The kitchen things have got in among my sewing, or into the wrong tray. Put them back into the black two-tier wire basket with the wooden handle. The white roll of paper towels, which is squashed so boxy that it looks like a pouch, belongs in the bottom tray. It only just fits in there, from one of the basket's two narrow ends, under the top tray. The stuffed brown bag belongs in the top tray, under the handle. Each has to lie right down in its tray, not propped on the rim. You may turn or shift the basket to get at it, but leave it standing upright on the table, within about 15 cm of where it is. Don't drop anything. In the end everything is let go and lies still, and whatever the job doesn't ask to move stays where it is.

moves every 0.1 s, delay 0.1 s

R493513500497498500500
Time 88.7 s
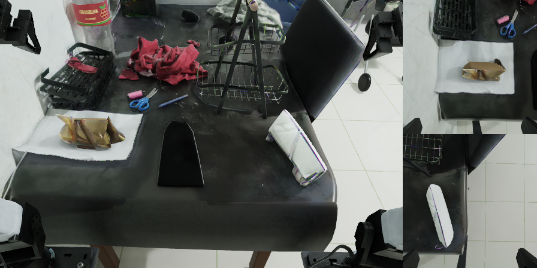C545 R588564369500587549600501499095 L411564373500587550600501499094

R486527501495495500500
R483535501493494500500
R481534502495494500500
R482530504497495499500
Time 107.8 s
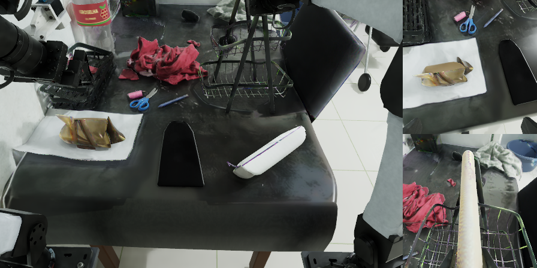C545 R535563434482547587598498521026 L438577366517580558597496477094

R489488480502475502490 L529502507513502496500
R487488478501473502490 L530501507514502495500
R485488476501471502490 L533501508515502494500
R484488476501472502490 L530500507514501494500
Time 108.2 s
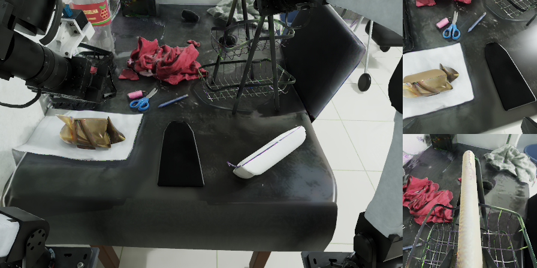C545 R537563434468546582593498537026 L450583365524575562595496468094

R483488475501471502490 L532499507514501494500
R482488475501470502490 L534498508515501493500
R482488475500472502490 L531498507514501493500
R483488477500472502490 L532498507515501492500
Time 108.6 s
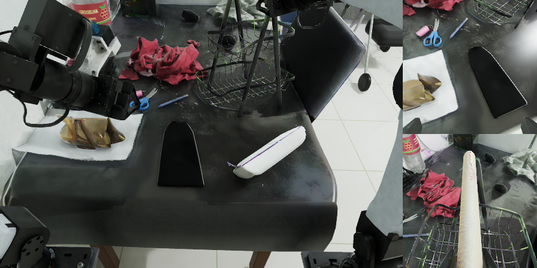C545 R537563431452547575584499554026 L461588363531570564591497459094

R483488479500471503490 L535497508516501491500
R482487480501473503490 L533495507514502492500
R481487479501473504490 L535495507514502491500
R480487477501472504490 L537497508514502491500
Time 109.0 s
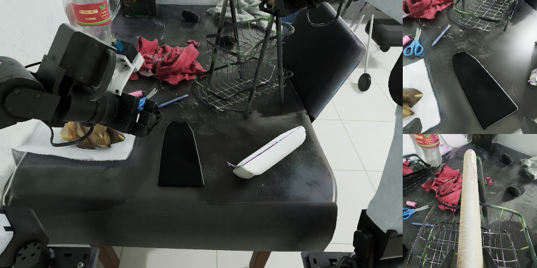C545 R538563431441548566574499567026 L471591362537563568588498453094

R480487477501474504490 L535501507513502492500
R480488477500476504490 L537502506512503492500
R481489477500478504490 L539498507514502490500
R482489477500481504490 L537496506513502490500
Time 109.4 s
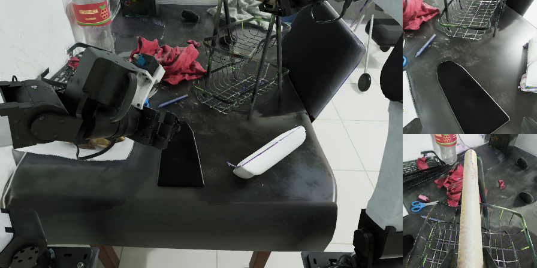C545 R537563431432548556563499577026 L482597360544557570585500447094

R484490477500483504490 L538497505513503490500
R485491478500485504490 L540496505513504490500
R487492480499487504490 L537496505513504491500
R488493481499489504490 L539497503513504491500
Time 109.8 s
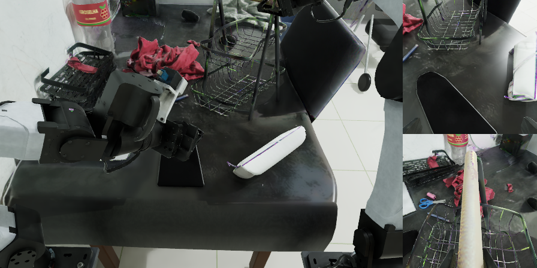C545 R536563430428547551557498582026 L494602359551550570581501441094

R489494482498491504490 L540496502514505490500
R490495483498492504490 L537495502513504491500
R490495483498492504530 L524491504510502492500
R490495483498492504530 L512484506508500492500
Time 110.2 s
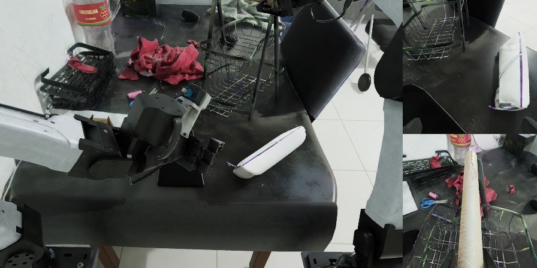C545 R535563430427546550556498583029 L504606358557544570576503436094

R490495483498492504526 L505483506507499493500
R492496485497494503500 L503488505505498495500
R494497486497495503500 L501491504504498496500
R495498487497496502500 L501493504504498497500
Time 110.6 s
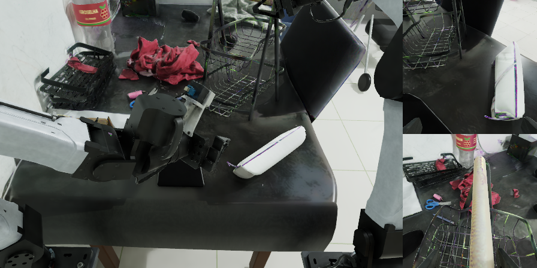C545 R534562428424544547552499586055 L505603359559539571577501436094

R508492483497498501500 L501495503503499498500
R521486478 L500498502
R533479474
R527477478
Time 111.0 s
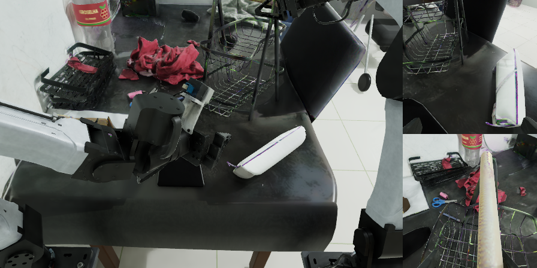C545 R539563425423545544551503586055 L505601360559535573577502437094

R525472475 L500502500
R524472472502498500500
R529473469
R532483464502497502500
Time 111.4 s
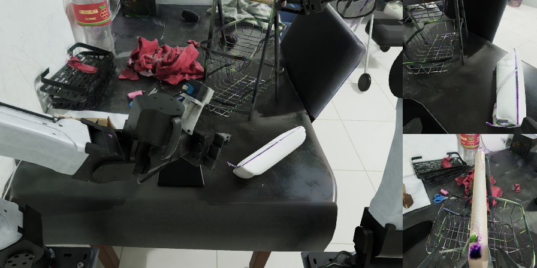C545 R548556420423545545551502586055 L505601360559536573577502437094

R528494459502496503500
R518502459501495503500
R513513461501494504500
R510521463501493505500
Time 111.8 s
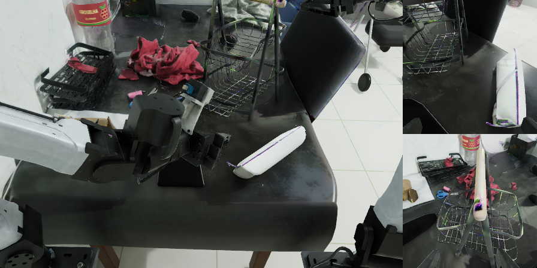C545 R558555410421542545549500587055 L505601360559536573577502437094

R510526464501493505500
R507517473502494504500
R504512475503494504500
R502509476503495504500
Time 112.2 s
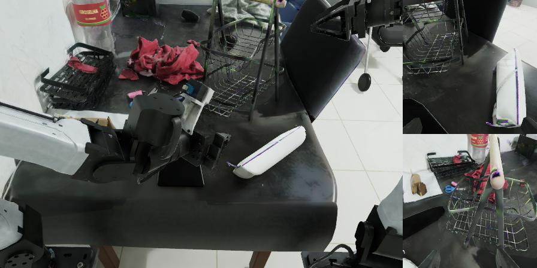C545 R562563403417538541545501589055 L505601360559536573577502437094

R503510475501496504500
R503508477500497503500
R501507479500497503500
R499506481499497503500
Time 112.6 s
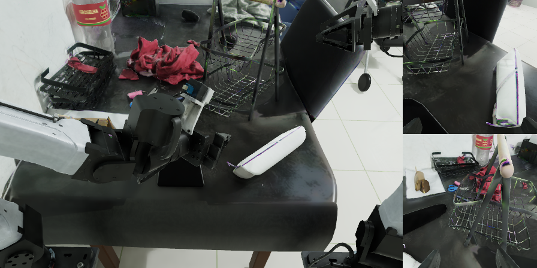C545 R564567399416536540542498591055 L505601360559536573577502437094

R499505482498497503500
R499505483498498504500
R500506483497498504500
R499507483496499504500
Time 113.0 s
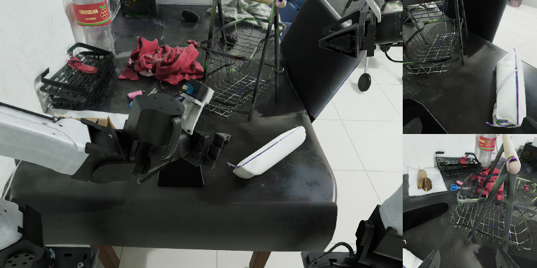C545 R565568396415534539540496591055 L505601360559536573577502437094

R498504485496499504500
R497503487495499503500
R497501488496499503500
R497500489495500503500
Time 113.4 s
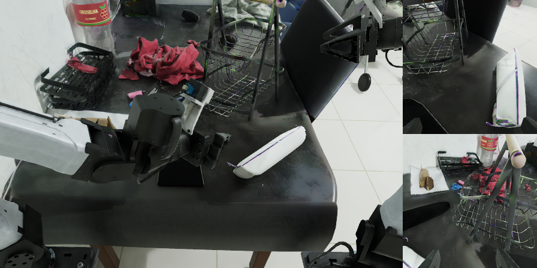C545 R565569395414534538539496592055 L505601360559536573577502437094

R497500490495500503500
R497500491495500503500
R497500492496500503500
R498499494497500502500
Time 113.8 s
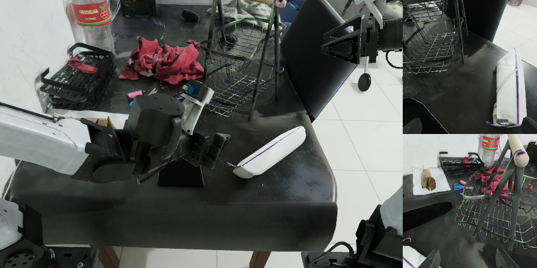C545 R565570394413533537539499592055 L505602360559536573577502437094

R499499496
R499499498
hold
hold
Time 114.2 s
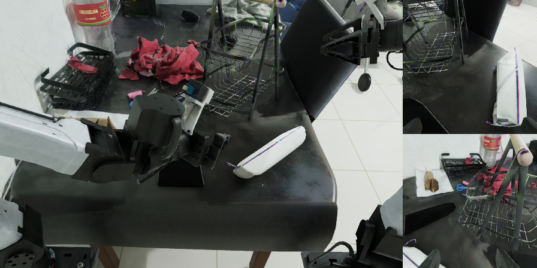C545 R565569392413533537539501592055 L505602360559536573577502437094

hold
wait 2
L510511495496504502500
L520522491491509503500
L524526489490510504500
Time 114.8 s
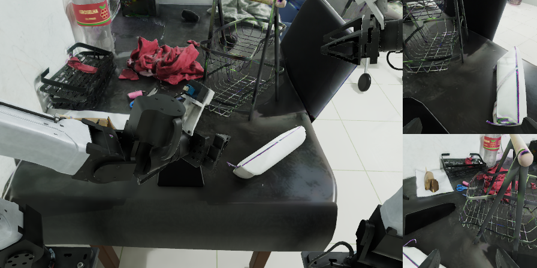C545 R565569392413533537539501592055 L506605359559540570576503435094

L529526486488512503500
L531524485487513502500
L531521485488513501500
L532524487488513502495
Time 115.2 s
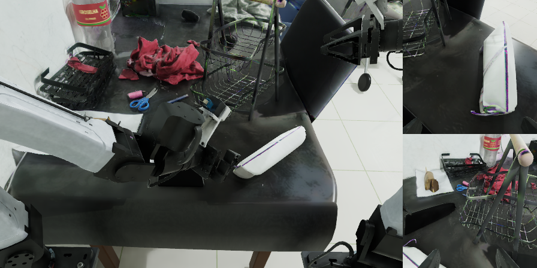C545 R565569392413533537539501592055 L514615356563551558568499427094

L533526490489512501495
L526517493492509500500
L524515500494506499500
L526511507497503497500
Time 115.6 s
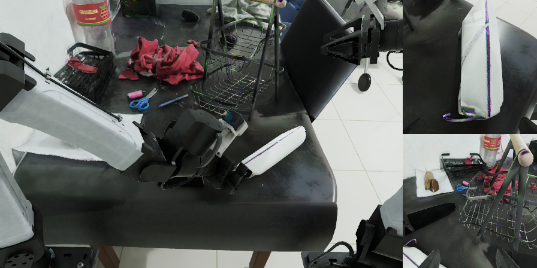C545 R565569392413533537539501592055 L521625353566559546561494421090

L523506508498502497500
L522506512499501496500
L521501515501500494500
L524500517502500493500
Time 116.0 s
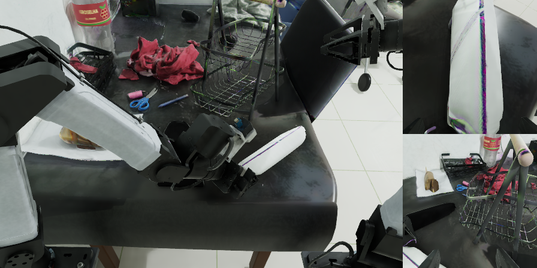C545 R565569392413533537539501592055 L526631355565563543560493420090

L518497513502500494500
L517494512502500494500
L517492512502500493500
L517494513502500493500
